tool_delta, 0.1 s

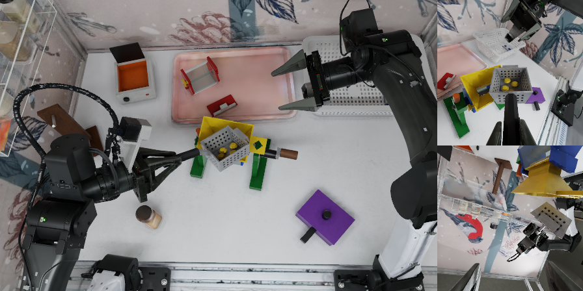R 83 589 381, -96 28 -9, 18 32 -93, 70. L -139 588 230, 83 35 44, 55 -37 -75, 17. Camera 905, -8 91 40, 100 8 0

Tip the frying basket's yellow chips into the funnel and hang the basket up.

R500500500500500500501 L507504503495501490483
